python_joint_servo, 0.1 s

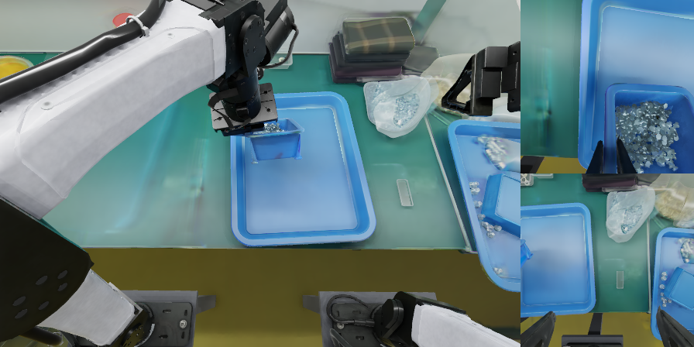R joints -14 78 98 -85 -5 -12, 272 -279 307, 45 0 -89, -1 -100 0, 92. L joints -32 106 96 -70 -2 -42, 331 27 153, 17 -6 -98, 16 -98 9, 11. Camera 59 3 557, 41 0 -91, 1 -100 0
right.servo_j([-0.237, 1.355, 1.711, -1.481, -0.093, -0.204])
right.gripper.move(0.092)
left.servo_j([-0.567, 1.856, 1.671, -1.213, -0.031, -0.727])
left.gripper.move(0.011)

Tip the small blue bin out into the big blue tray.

left.servo_j([-0.581, 2.012, 1.847, -1.298, -0.080, -0.990])
left.gripper.move(0.000)
